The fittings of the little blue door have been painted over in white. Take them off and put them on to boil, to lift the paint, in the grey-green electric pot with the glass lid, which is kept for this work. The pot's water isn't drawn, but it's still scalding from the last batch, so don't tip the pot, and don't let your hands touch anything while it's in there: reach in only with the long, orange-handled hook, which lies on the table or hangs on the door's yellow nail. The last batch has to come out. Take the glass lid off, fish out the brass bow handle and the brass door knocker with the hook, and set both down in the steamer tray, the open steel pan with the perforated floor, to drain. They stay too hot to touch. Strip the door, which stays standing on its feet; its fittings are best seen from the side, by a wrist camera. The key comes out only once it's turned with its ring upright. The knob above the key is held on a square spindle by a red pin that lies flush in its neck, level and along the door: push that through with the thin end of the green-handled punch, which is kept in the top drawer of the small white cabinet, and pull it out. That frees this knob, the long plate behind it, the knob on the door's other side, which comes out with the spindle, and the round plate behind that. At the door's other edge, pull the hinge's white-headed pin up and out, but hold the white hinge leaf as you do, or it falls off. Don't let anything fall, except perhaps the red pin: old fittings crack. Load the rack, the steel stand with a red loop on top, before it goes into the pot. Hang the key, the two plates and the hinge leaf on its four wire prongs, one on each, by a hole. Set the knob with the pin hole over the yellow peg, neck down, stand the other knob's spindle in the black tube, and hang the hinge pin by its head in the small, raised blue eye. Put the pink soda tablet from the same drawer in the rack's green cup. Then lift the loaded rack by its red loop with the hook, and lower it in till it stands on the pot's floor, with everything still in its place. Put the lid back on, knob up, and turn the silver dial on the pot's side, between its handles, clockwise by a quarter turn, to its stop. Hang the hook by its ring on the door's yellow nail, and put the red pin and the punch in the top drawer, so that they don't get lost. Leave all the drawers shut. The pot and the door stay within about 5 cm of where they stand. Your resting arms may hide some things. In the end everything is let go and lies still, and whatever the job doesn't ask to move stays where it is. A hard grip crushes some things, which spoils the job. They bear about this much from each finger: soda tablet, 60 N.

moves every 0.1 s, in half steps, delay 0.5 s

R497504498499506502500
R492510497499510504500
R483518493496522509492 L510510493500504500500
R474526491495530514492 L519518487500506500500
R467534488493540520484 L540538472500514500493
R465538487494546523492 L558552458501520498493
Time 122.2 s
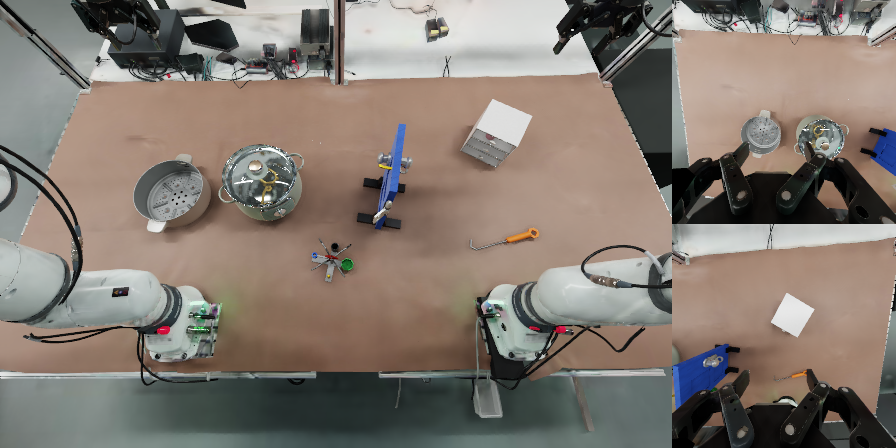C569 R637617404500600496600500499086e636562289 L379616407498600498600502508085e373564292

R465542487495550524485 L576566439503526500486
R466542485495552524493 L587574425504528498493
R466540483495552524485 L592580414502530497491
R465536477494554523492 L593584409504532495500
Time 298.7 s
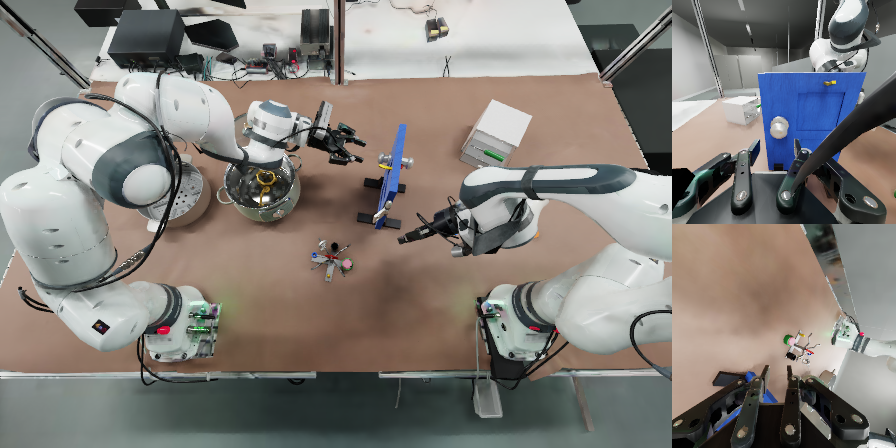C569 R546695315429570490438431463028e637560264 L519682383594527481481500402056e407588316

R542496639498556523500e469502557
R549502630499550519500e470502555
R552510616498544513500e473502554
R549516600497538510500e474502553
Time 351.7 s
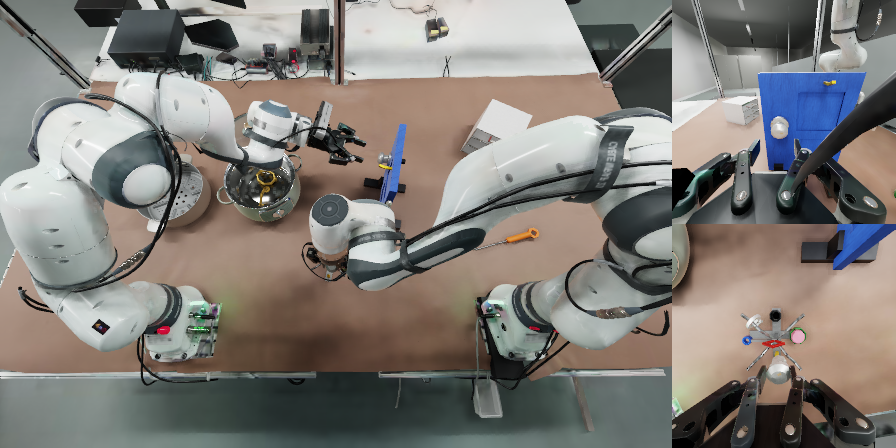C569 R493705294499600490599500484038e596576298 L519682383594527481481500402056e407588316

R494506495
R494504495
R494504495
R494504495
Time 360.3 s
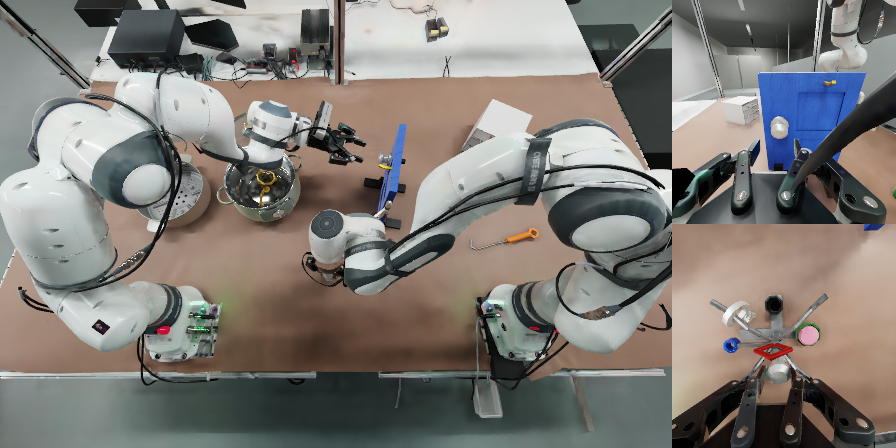C569 R491723291498599487598500482038e587585303 L519682383594527481481500402056e407588316

R494494501
R493494500
R494494498
R494494498
R494494498
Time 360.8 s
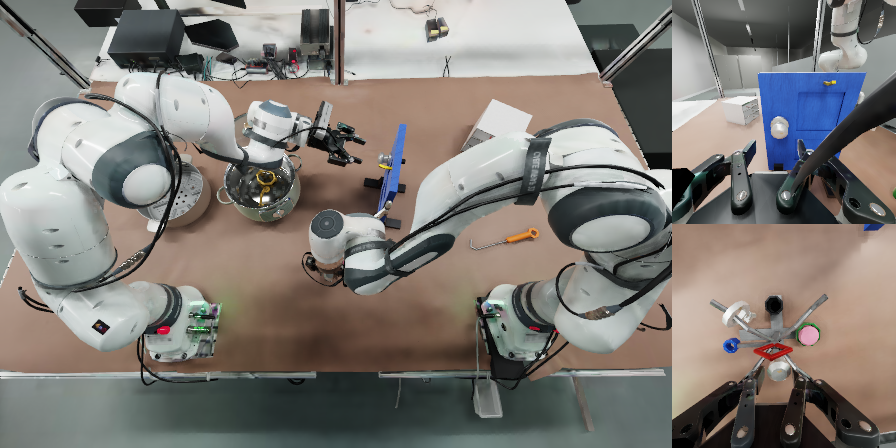C569 R491723292498599487598500482045e587585303 L519682383594527481481500402068e407588316

R494494498
R494494498
R494496498
R497496498
R498484499
R500472500
R502454501
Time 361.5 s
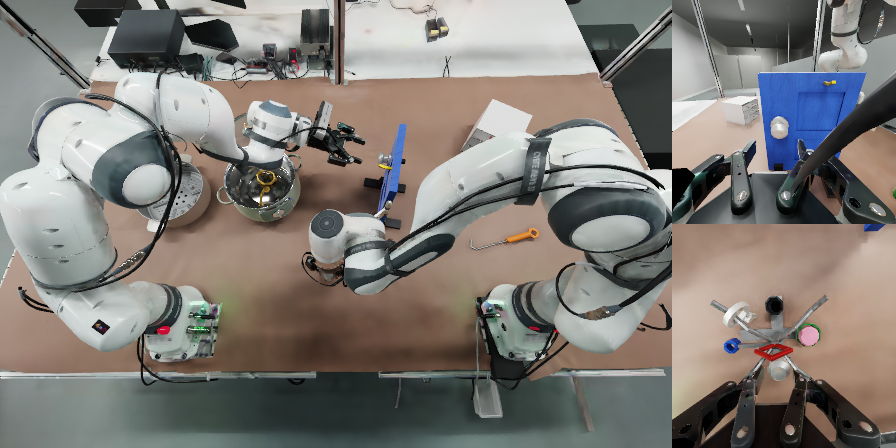C569 R491723292498599488598500482046e587585303 L519682383594527481481500402068e407588316

R503438500
R508412499
R513392499
R518410498
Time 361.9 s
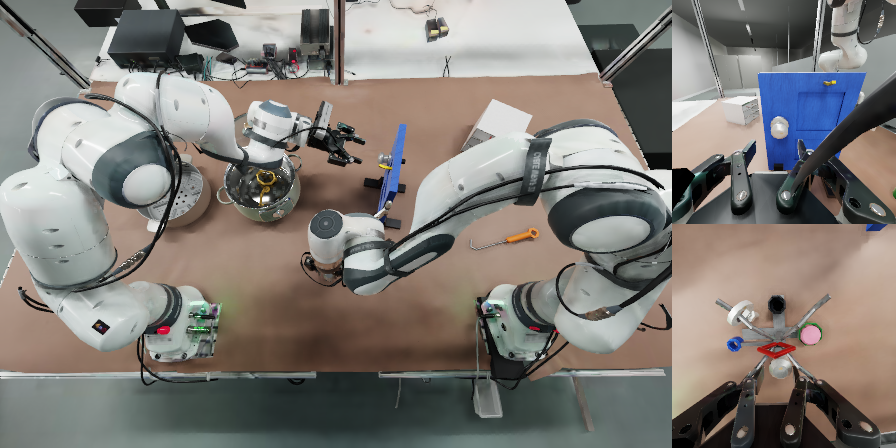C569 R490722292498599488598500482046e587585302 L519682383594527481481500402068e407588316

R528414498500494497500
R536420494500488497500
R549424491498474499500
R560428489500464500500
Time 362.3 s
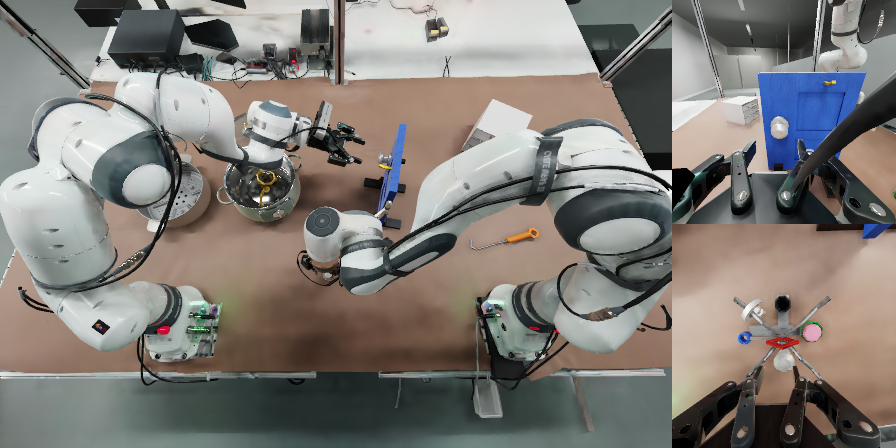C569 R488716292497599488598501482046e588583301 L519682383594527481481500402068e407588316

R573432488503454500500
R581434490504450498500
R585434488504448498494
R587434489506448499494
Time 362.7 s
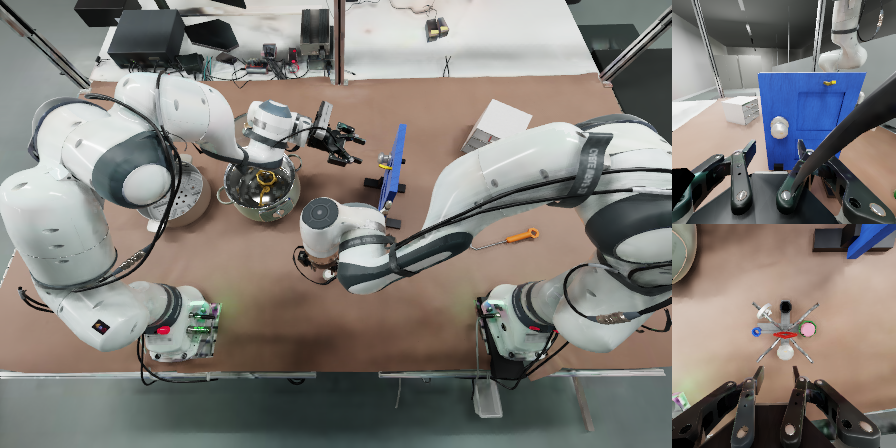C569 R488705292497599489599501486046e593578297 L519682383594527481481500402068e407588316

R586436491506448499492
R587438492507448500500
R586438493507446500500
R587440496507446500500
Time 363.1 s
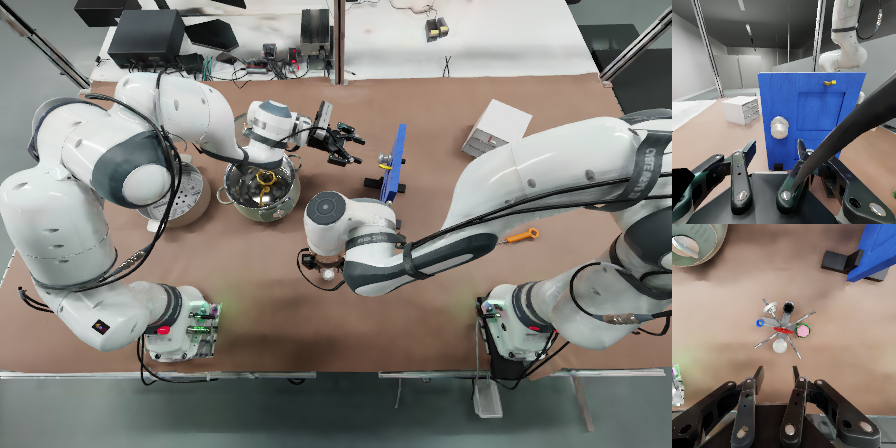C569 R493696291498599489599503510045e599573293 L519682383594527481481500402068e407588316

R587440496509448501500
R586442498509448501500
R586442501510448500495
R585444502510448500495
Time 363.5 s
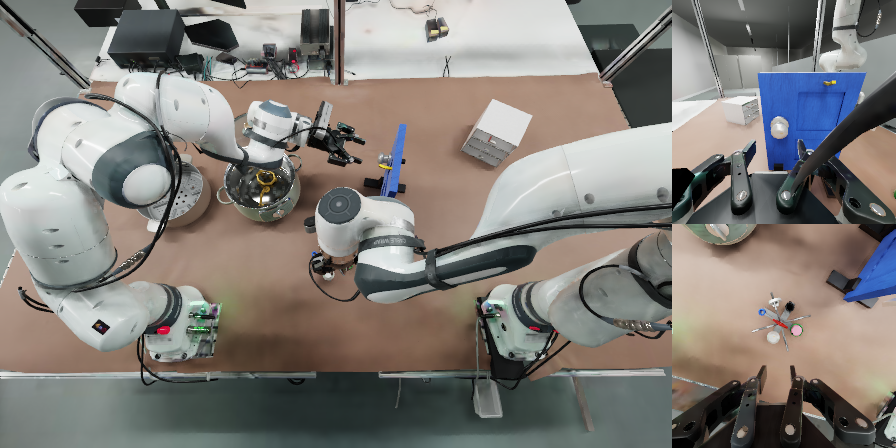C569 R500687289500600490593504537037e607567285 L519682383594527481481500402068e407588316

R583444505509448501493
R580444506506448502500
R580444506506448502500
R577446506506448502500
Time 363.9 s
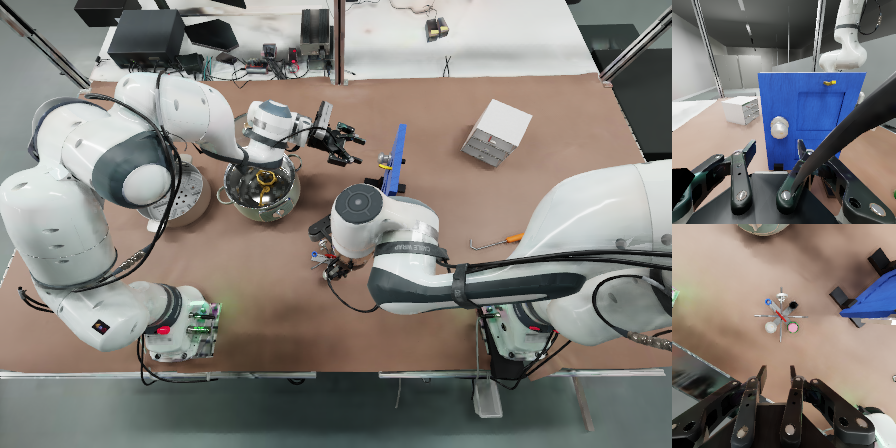C569 R508679288501600492578504563037e615562273 L519682383594527481481500402068e407588316

R575448505505450504500
R573450506503450502500
R571452507502452501500
R569456508502454501500
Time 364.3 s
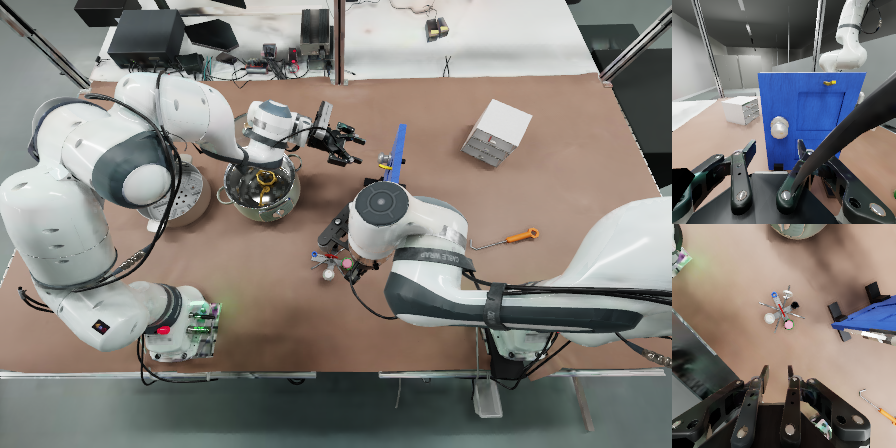C569 R516671288502600497556502583030e623561261 L519682383594527481481500402068e407588316

R565460510502456501500
R563464511502458501500
R561466515500458500500
R562468517500458500500
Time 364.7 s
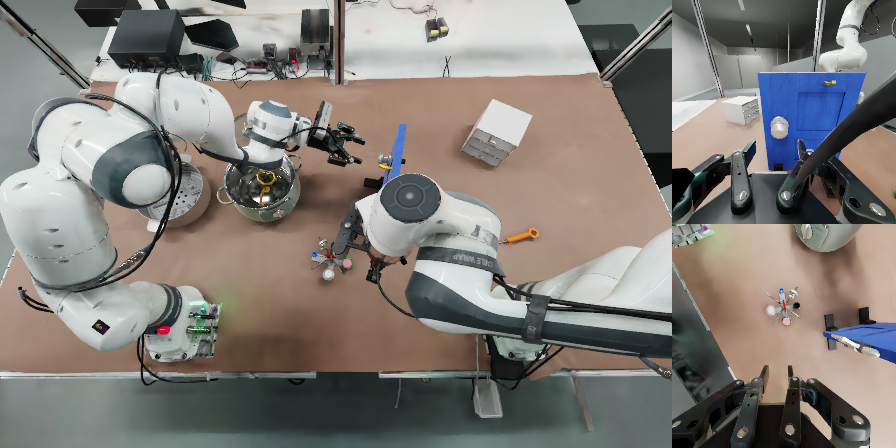C569 R524663290502600500531499595030e631561253 L519682383594527481481500402068e407588316

R560468526501456498500
R561470532504454498500
R559474538504452498500
R557478541505450496500
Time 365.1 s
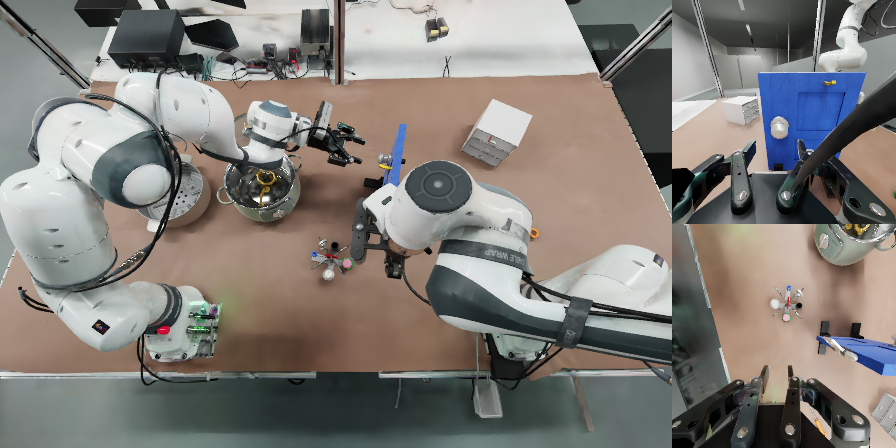C569 R530657293502600502508498600030e638562249 L519682383594527481481500402068e407588316

R553484546505448496500
R549488548504446495500
R545492550504446495500
R541496552504444495500
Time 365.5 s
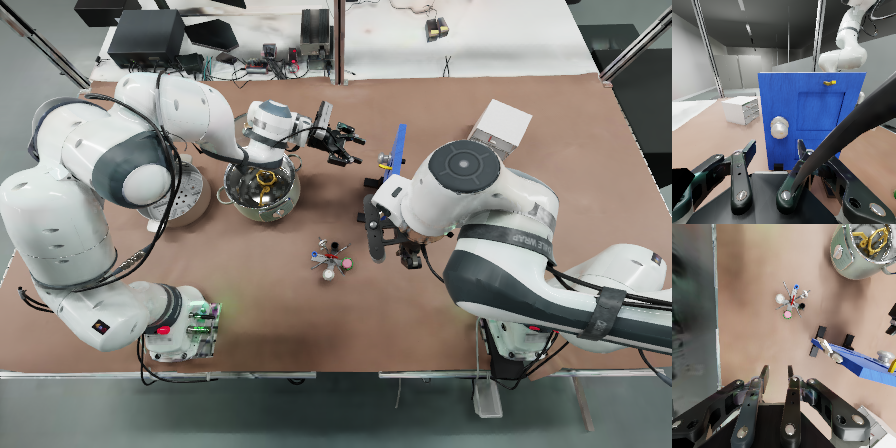C569 R535652298501600503484497599030e642562248 L519682383594527481481500402068e407588316

R534500552504444495500
R527506554502444494500
R519512558502444494500
R511518563502444494500
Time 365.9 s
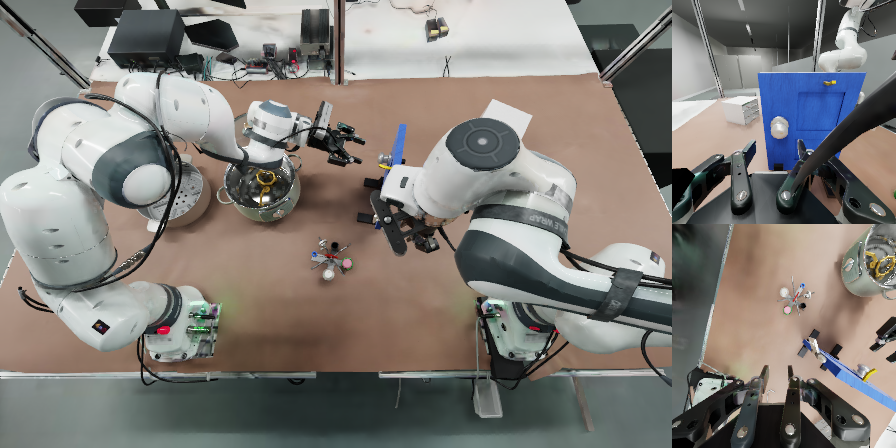C569 R540650306502600506458496591030e645562248 L519682383594527481481500402068e407588316

R504526567501444496500
R499528566499444494500
R497528565499448494500
R498526558500452493500
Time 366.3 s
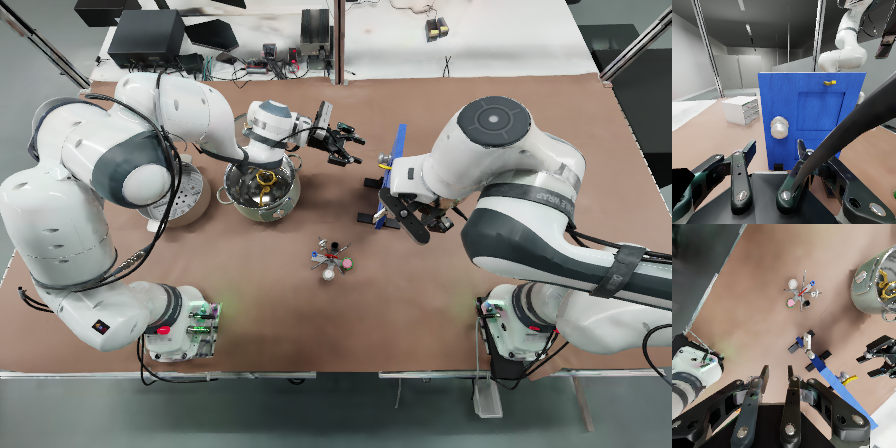C569 R544648315503600509434495575030e646562250 L519682383594527481481500402068e407588316

R495520548501460496500
R493514540501466496500
R494508533500472497500
R494506528500476497500
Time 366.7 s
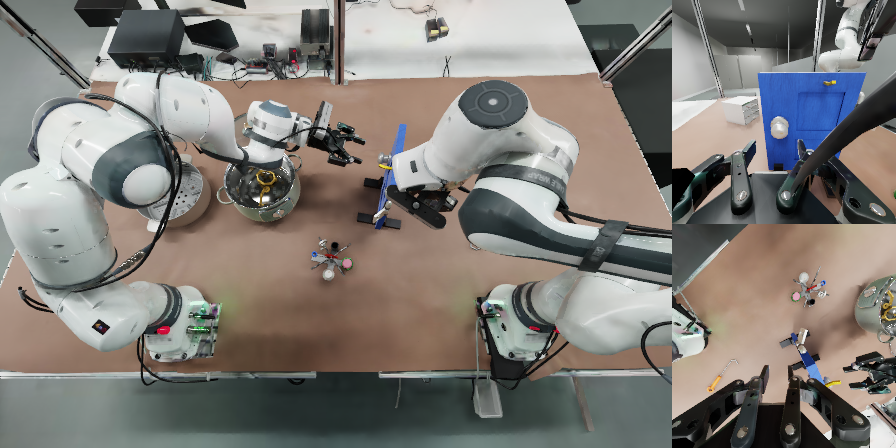C569 R546650325503599511416496553030e644561254 L519682383594527481481500402068e407588316

R494506525498480499500
R495506521498482499500
R495508521498484499500
R495508521500484497500
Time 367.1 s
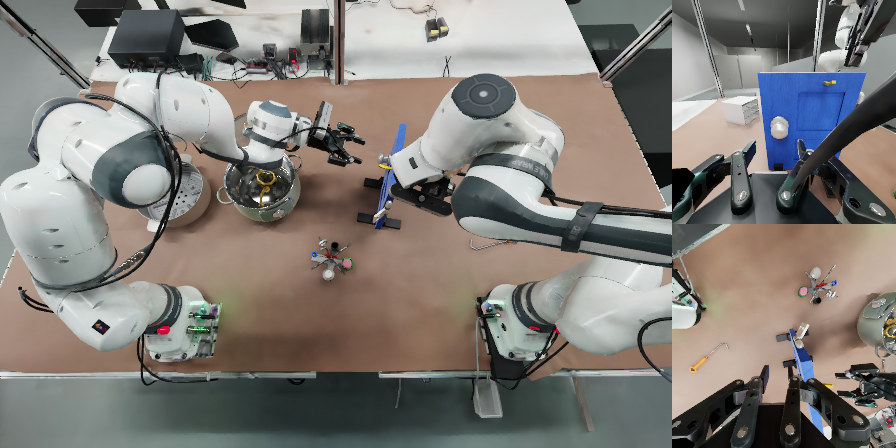C569 R546653332503599513407498536030e642560258 L519682383594527481481500402068e407588316

R496508519500484497500
R495506514498488499500
R495504511498492499500
R497504508
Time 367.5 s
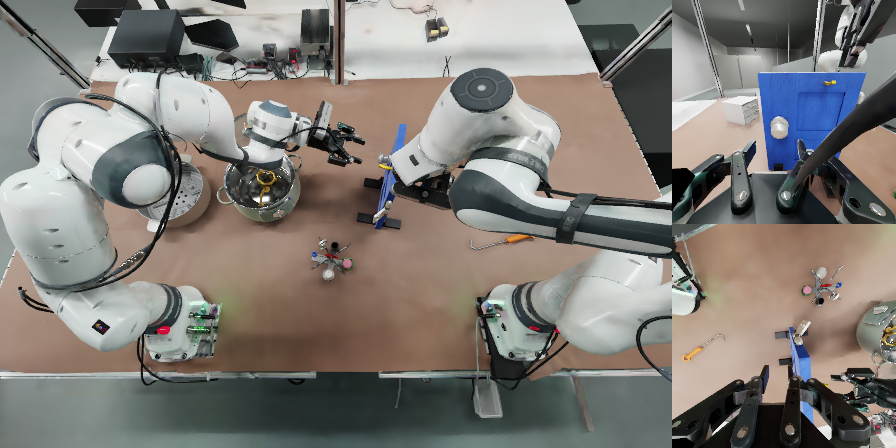C569 R546653336503599514404499527030e641560260 L519682383594527481481500402068e407588316

R495502506
R496504505
R496504505
R498504506
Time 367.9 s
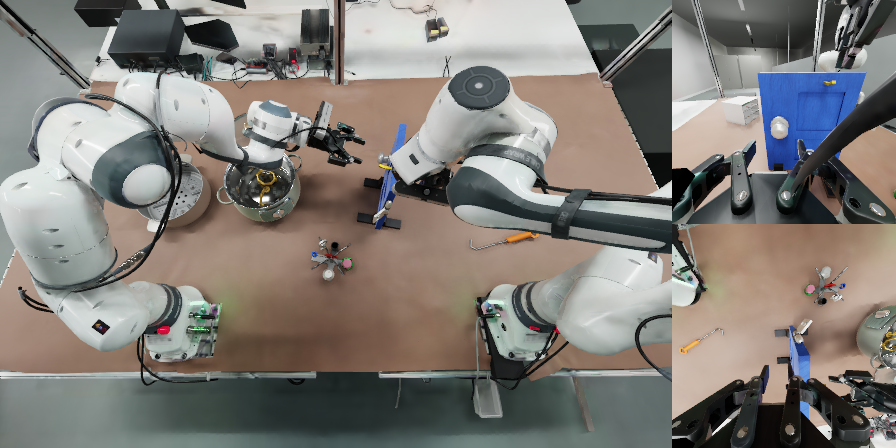C569 R546654338503599514402500521030e640560261 L519682383594527481481500402068e407588316

R498504506
R498504506
R498504506
R496504505
R496504505
R498502503
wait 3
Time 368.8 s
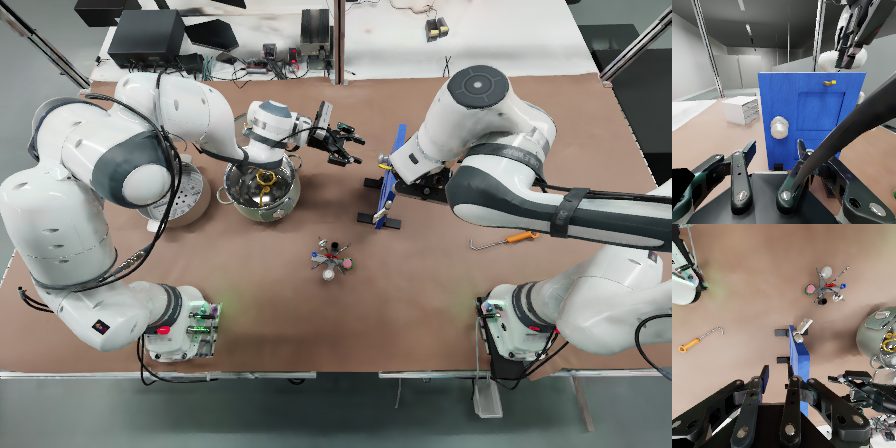C569 R546654338503599514402500520030e640560261 L519682383594527481481500402068e407588316

L501500498498498499500e500500500
L501500498496498499500e500500500
L501500496493496500500e500498500
L503498492487496501500e498498499
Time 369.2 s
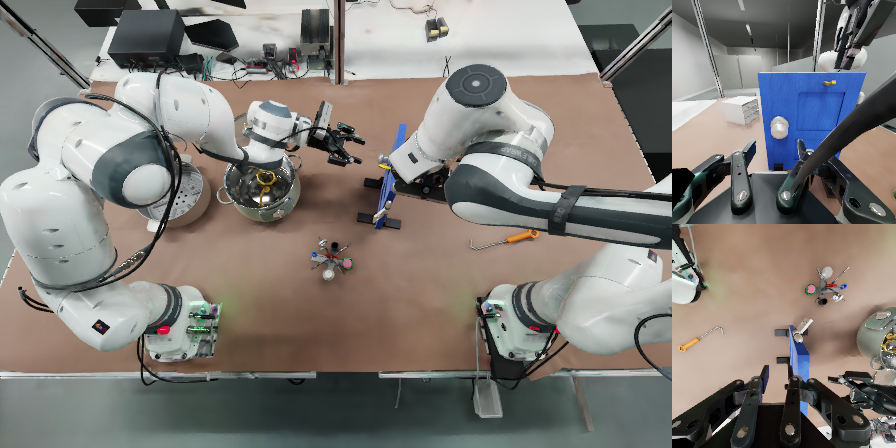C569 R545654338503599514402501519030e639560262 L519682383594527481481500402068e407588316

L503498490481494499500e498498499
L503498485476492500500e498496496
L503496482471490499500e498494496
L505494479467490498500e496494495
L505490476462488497500e496492495
L506488475458486500500e495490494
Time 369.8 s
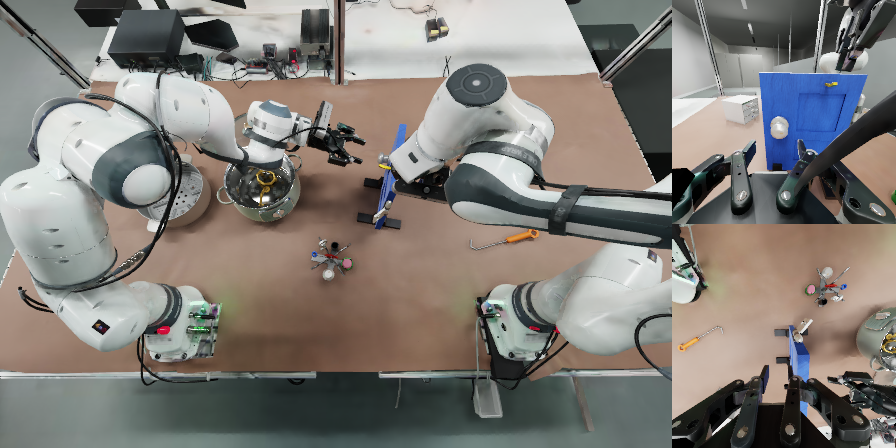C569 R545654338503599514402500519030e640560262 L519682382594527481482496402068e408588316

L504488474454486499500e493488493
L504486471451484499500e493486490
L499482470447484498500e491484489
L499480467444484499500e489482487
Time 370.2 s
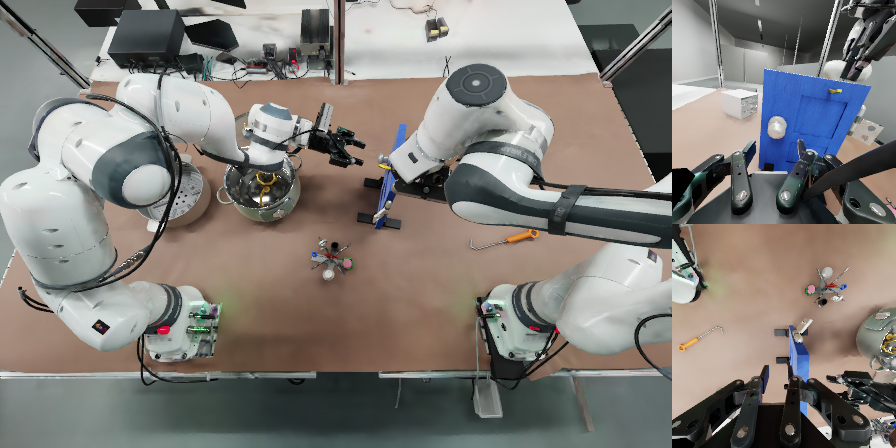C569 R545654339503599513402500519030e639560262 L520683380595526481486482403068e408588316

L499480464440484501500e489482487
L499480464437482501500e488480486
L500478463433482501500e488480486
L498478462431482500500e488480486
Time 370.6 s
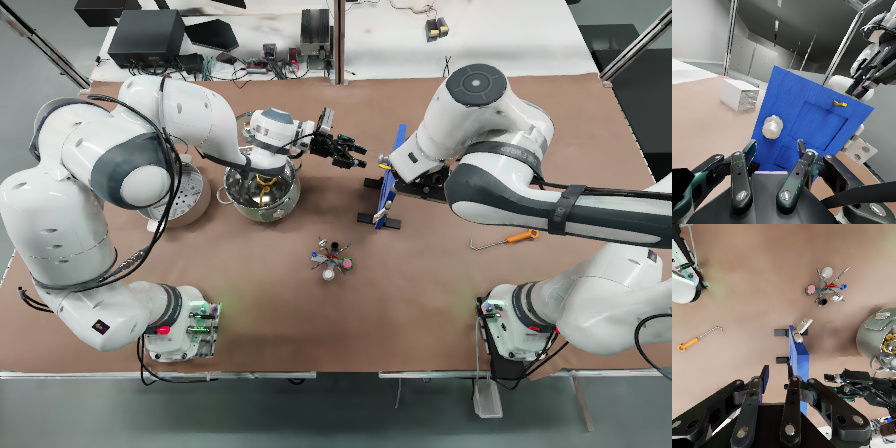C569 R545654339503599513402500519030e639560262 L522683377595523481492459409068e408588316

L497478463428482500500e487480488
L495480462426482500500e485480487
L494478464423482501500e485480487
L493478463423482501500e485480487
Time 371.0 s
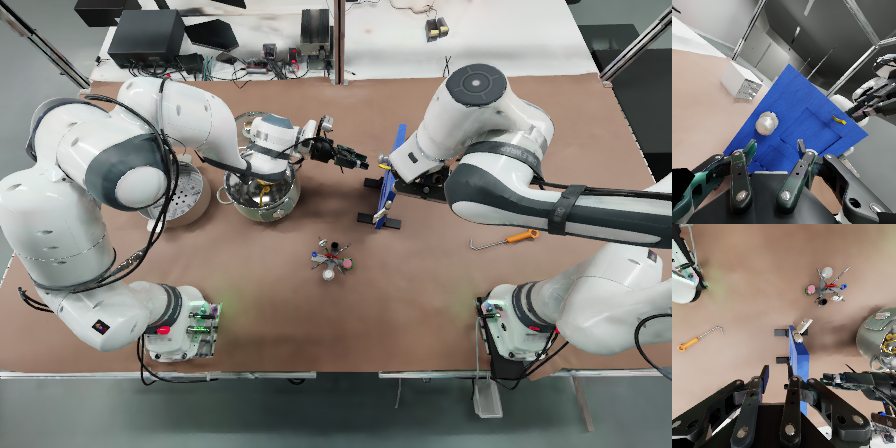C569 R545654339503599513402500519030e639560262 L523683373596520482500433426068e408587315

L493478463420482501500e483478485
L493478463418482500500e483478485
L491478464417482502500e483478485
L490478463416484501500e483478485
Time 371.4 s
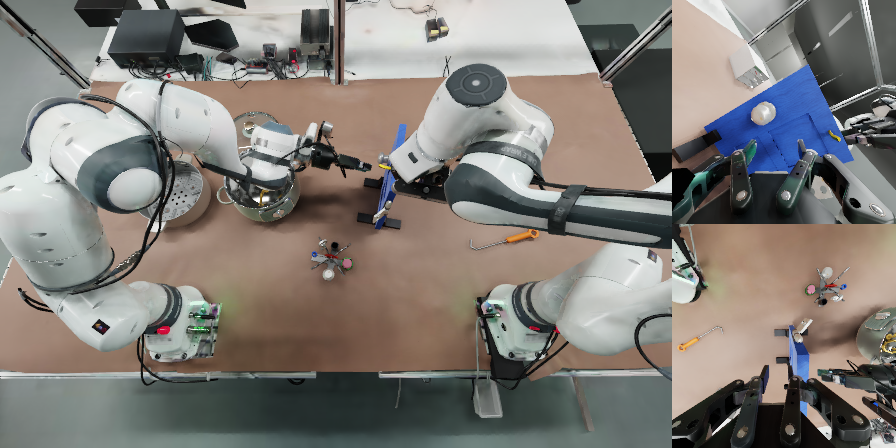C569 R545654339503599513402500519030e639560262 L524682367597516483507410456068e407585314

L489478465416484501500e483478485
L489478465414484499500e482478484
L487478463413484501500e482478484
L487478463413484501500e483478483
